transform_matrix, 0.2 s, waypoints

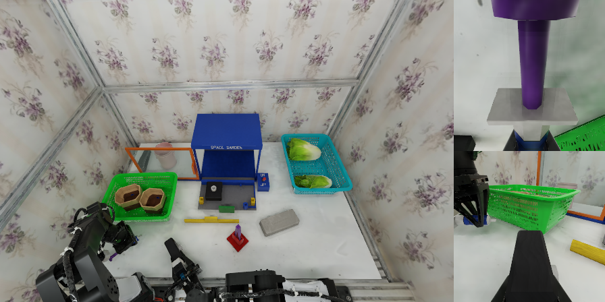R 118 204 54, 81 59 -2, 59 -81 4, 35. L 180 395 49, 11 -13 -98, 75 66 0, 22. Camera -60 -4 860, 66 2 -75, 0 -100 -3
right matrix: -0.006 0.590 0.808 0.118 0.046 -0.807 0.589 0.204 0.999 0.041 -0.022 0.054; gripper: 0.035
left matrix: -0.653 0.748 0.113 0.180 0.736 0.663 -0.134 0.395 -0.175 -0.004 -0.985 0.049; gripper: 0.022

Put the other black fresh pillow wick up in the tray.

right matrix: -0.006 0.589 0.808 0.118 0.029 -0.808 0.589 0.203 1.000 0.027 -0.013 0.087; gripper: 0.026
left matrix: -0.653 0.749 0.112 0.180 0.737 0.662 -0.134 0.395 -0.175 -0.005 -0.985 0.049; gripper: 0.014
